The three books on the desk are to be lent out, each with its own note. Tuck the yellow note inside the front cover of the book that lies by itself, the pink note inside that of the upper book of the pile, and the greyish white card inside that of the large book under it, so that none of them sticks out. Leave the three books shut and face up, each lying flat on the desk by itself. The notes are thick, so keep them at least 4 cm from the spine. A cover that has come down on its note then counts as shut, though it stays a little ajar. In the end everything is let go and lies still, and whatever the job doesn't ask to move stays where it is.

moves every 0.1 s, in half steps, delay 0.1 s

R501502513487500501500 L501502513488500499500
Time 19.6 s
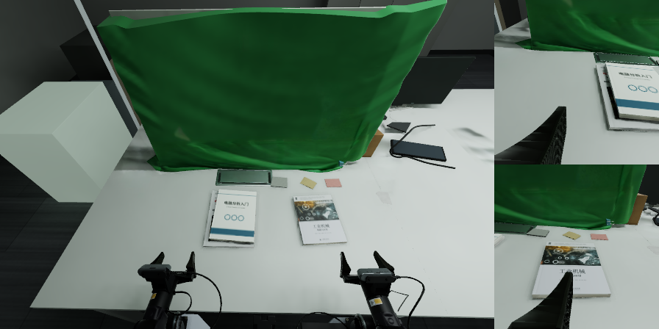C548 R587685315501518598600497500100 L439685319504531595600491499100

R500502524476500500500 L502502526476500500500
R501496534468502500500 L501496534470502501500
R502486540470502501500 L502490540470500501500
R501486542470500499500 L501490542470500499500
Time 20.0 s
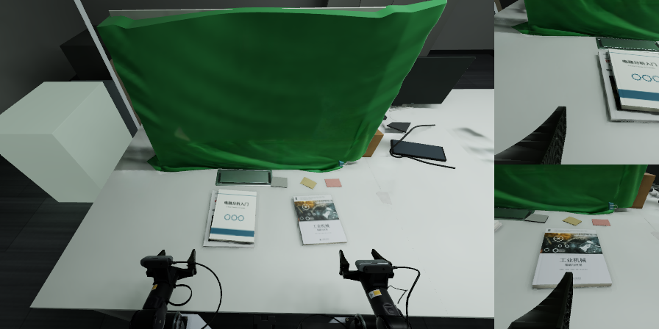C548 R588687319501536593600498500100 L439687322504547588600492500100

R501490542468500500500 L502494540467500499500
R502496547468500500500 L504500544468502500500
R503500553468502500500 L505504549470502499500
R502500557471500500500 L504504554471502500500
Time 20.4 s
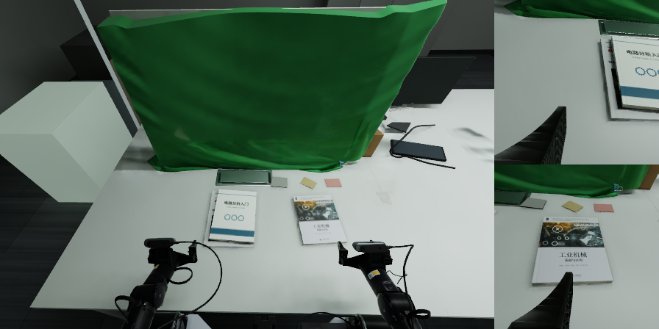C548 R588686326501552585600498500100 L440687329504562578600492501100

R501500559474500499500 L503502556474502499500
R509512579468502500500 L533510554470508499500
R517524599461506500500 L563516550465518498500
R522532617463506501500 L589522554463520501500
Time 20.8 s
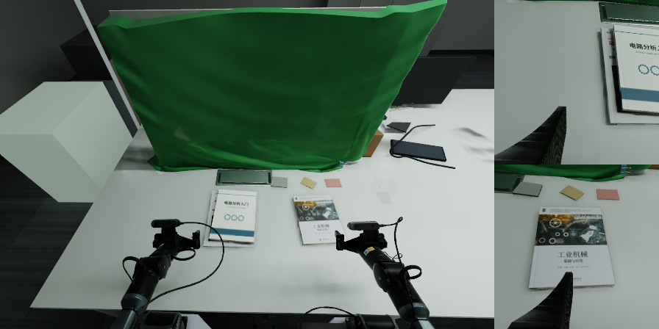C548 R589687337502567574600498499100 L444688338508574567600491498100

R526536625464506502500 L600524556465522505500
R527540627472504502500 L606526558470518509495
R526538629476504503500 L606524558475514512495
R527538627483502503500 L607524559481510514495
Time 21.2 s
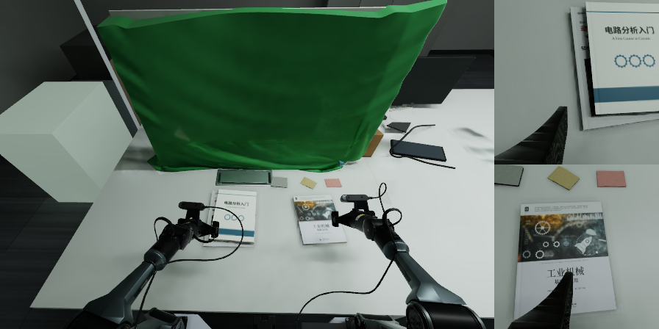C548 R592694358503580560600500496100 L462693348512586550599494486096

R527538627486502503500 L606524561485506514500
R528538626491500503500 L606524561491502516500
R528538626493500503500 L606522561496498517500
R526538625 L604522561501492516500
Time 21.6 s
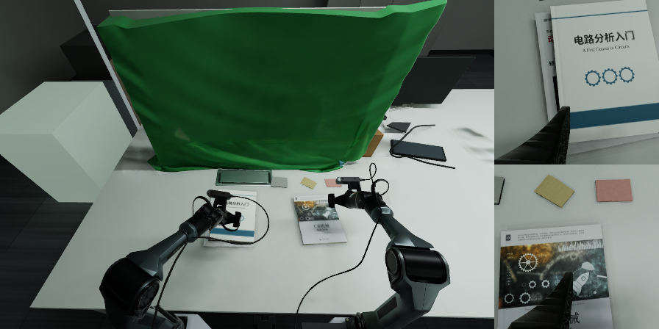C548 R596701380501584554600501495100 L480697359506589545599501483093

R525538626501498503500 L604522561507490515500
R525538626503498502500 L601522562513484513500
R528538626505498503500 L601520562518480512500
R528536626508496503500 L565512540513484509500
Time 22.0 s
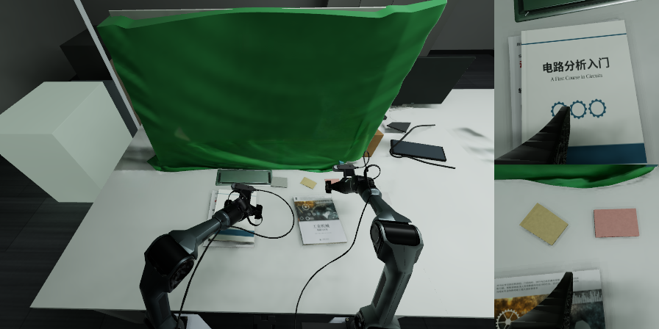C548 R600708401500583555600503496100 L498702370497587550599510489093

R529536624511494502500 L529504518508490506500
R520524581507496500500 L502498504502494504500
R511510537 L496496502
R503500509
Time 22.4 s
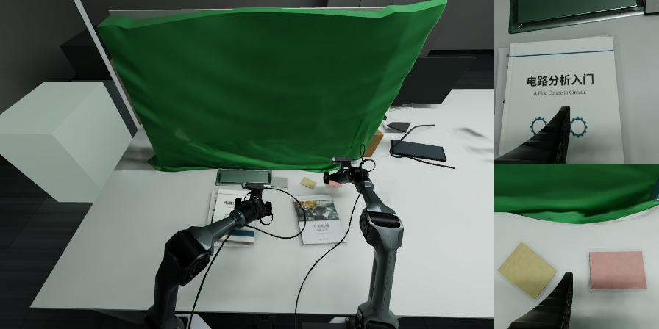C548 R603714416498581558600504498100 L502702372494585553599511493093

R504494505
R504494505
R503494502
R503498502
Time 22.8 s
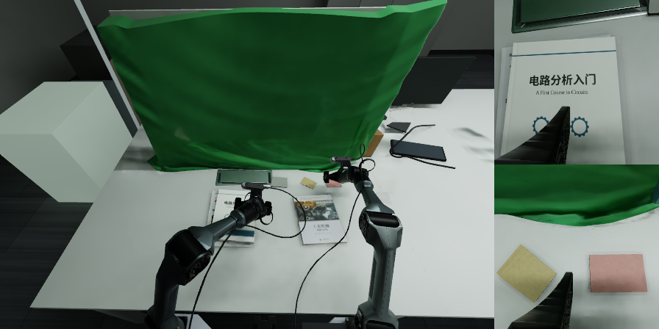C548 R603713417498581559600504498100 L502702372493585553599512494093

hold
hold
hold
hold
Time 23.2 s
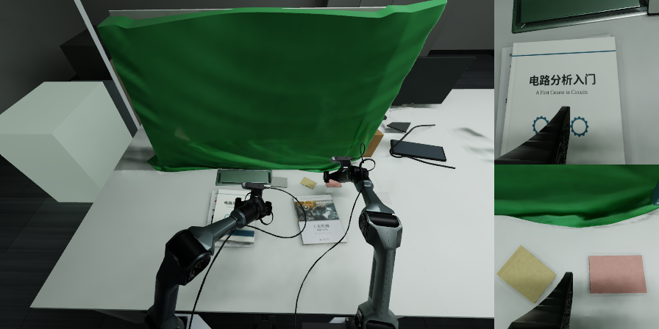C548 R603713417498581559600504498100 L502702372493585553599512494093

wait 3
R505514506 L497530505500500510500
R508530513 L492558509501500520500
R511532512 L492562509503500521500
R511538515 L489568509503500524500
R509534518 L488566511503500524500
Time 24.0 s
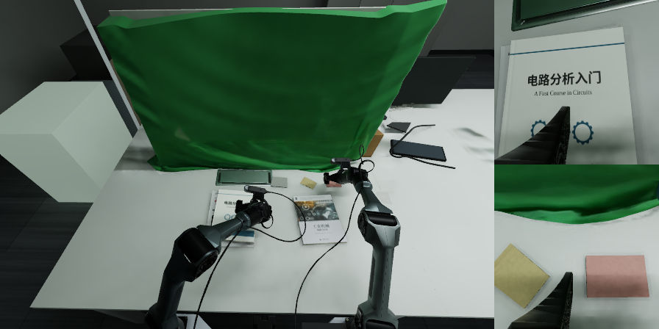C548 R605719418498582557600503499100 L501712374484583554597523494093

R508526520 L488562511501500523500
R504526515 L488542507500498514500
R502526511506502502500 L489522505501498506500
R502526508506502502500 L488504504
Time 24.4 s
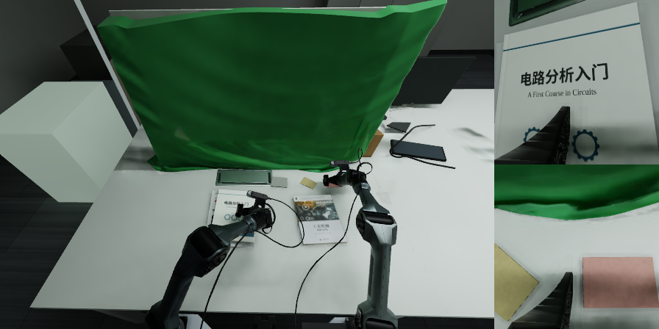C548 R606724420498582557600503499100 L499720375476581554594532494093

R501526506 L486498503
R501522503 L486500500
R500514500 L482498502
R498512499 L479492503
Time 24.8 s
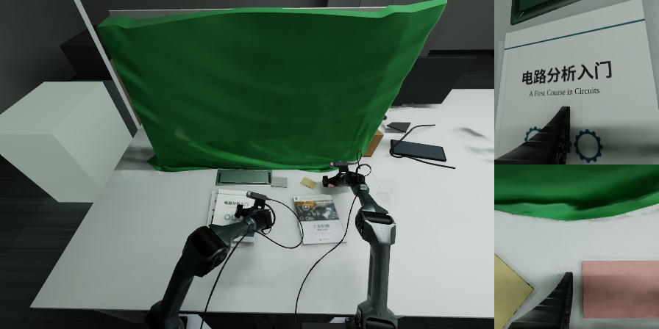C548 R606726421498581559600503499100 L498721374475581554594533494093

R499512497 L479492505
R499512497 L479492505
R499512497 L479492505
R498512496 L478492504
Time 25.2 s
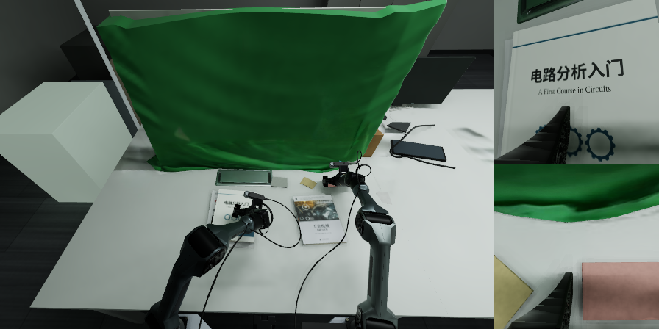C548 R606726421498580560600503499100 L495720375475580554594534494093

R499510494 L482492505
R499510494 L485494504
R499510494 L485494504
R497510493 L485494504
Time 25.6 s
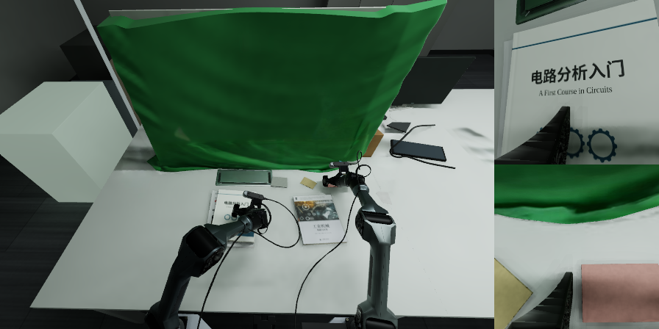C548 R606726422498580560600503499100 L495720375476581554594532493093

R499508494 L485496504
R499508494 L485496504
R499508494 L486496503
R498508496 L488494504
R498508496 L488496504
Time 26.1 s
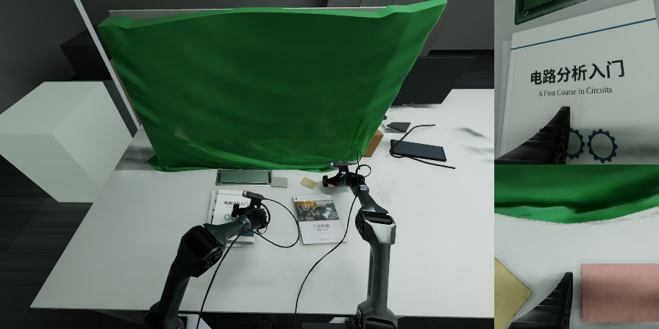C548 R606726422498580560600503499100 L495720375478581554595531492093

R498506496 L489496502
R498506496 L492498502
R499506497 L496500499
R499506497
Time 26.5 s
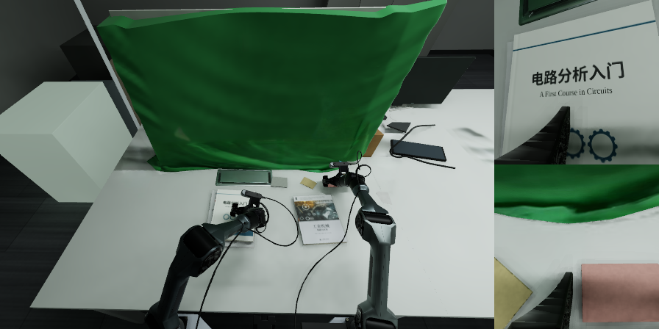C548 R606726422498580560600503499100 L493719376477581554595531494093

R499506497
R499504497
R499504497
R499504497
R499504497
R499504497
R498504499500500500494 L498498499
R499506497500500500494 L496494499
R497506498497500501488 L496492499
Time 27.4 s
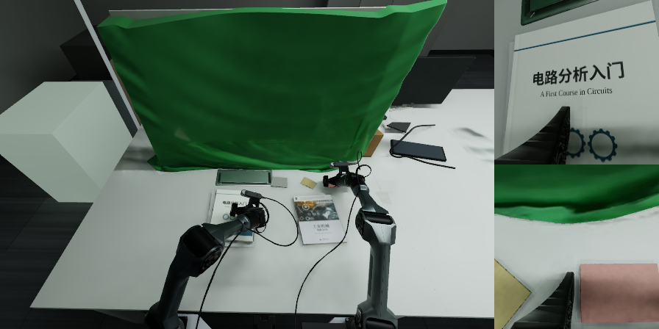C548 R607726422499579561600503498095 L493719375476581554595532494093

R494504498497498501488 L494488498
R492504497497498501488 L496486499
R492504497497498501488 L496486499
R491504499497498501488 L496488499
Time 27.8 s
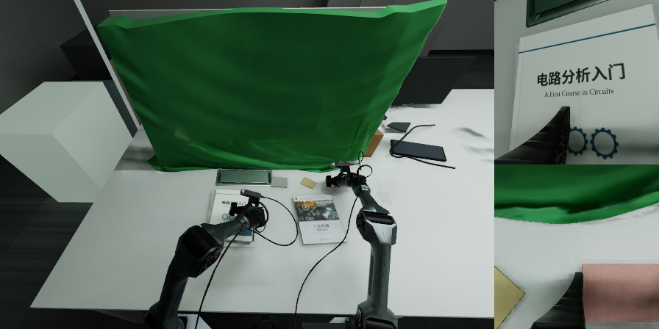C548 R608726421499579561600503497076 L492717375475580555594533494093

R488506499497496501491 L496488499
R488486499497496501492 L494488501
R488468499498496499494 L494490501
R490438500498498499494 L493490500
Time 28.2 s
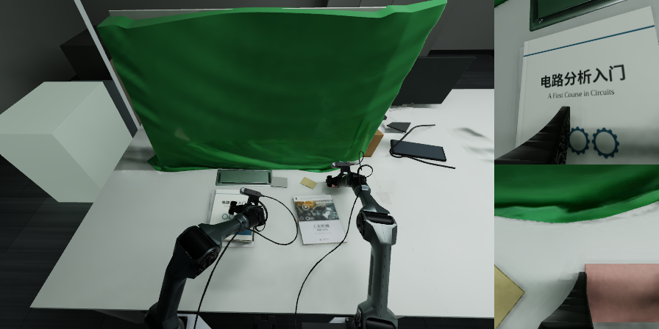C548 R608726421498580560600504497075 L492715376476580555594533493093

R492410502501498498504 L493490500
R467408477501496496500 L493488500
R446410456505494493500 L493488500
R428410446510492492500 L492486502
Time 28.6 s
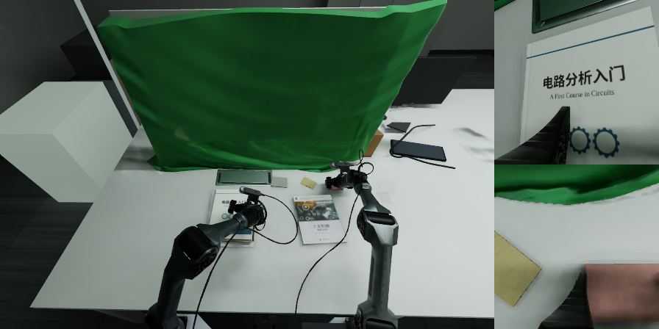C548 R602724411495587549600508496075 L491713375476580555594533493093

R422412444513490492500 L492486502
R424412448518488491500 L492484502
R426414449521488490500 L492484502
R425414451523486491500 L492484502
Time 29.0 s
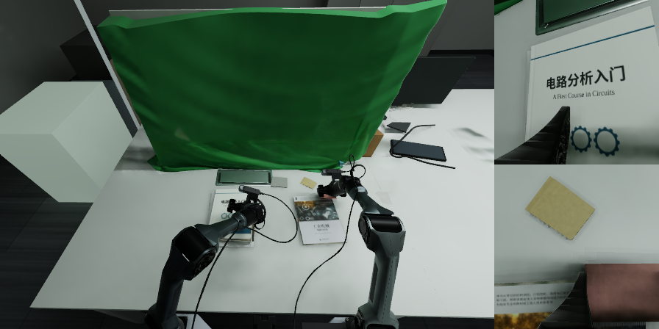C548 R588719395494590543600507500075 L491710375476580555594533493093

R425416451524484493500 L492484502
R423418450526482494500 L491484503
R420420450528480495500 L491486503
R420422450528478498500 L507488500
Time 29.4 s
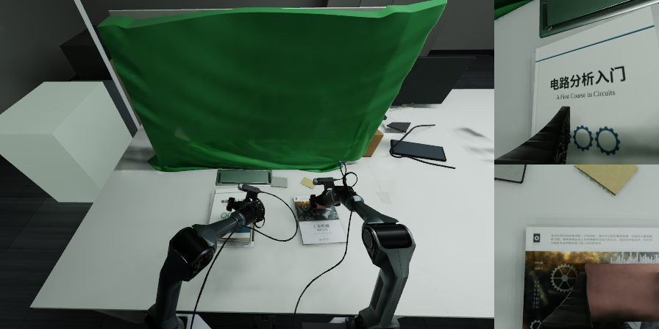C548 R575715379492590543600505507075 L490708376477580555594532493093

R416424450530476499500 L524490500
R416424450532474500500 L539496500499498502500
R413424450533474501500 L552502499499502504500
R411426449535472505500 L557522495500506507500
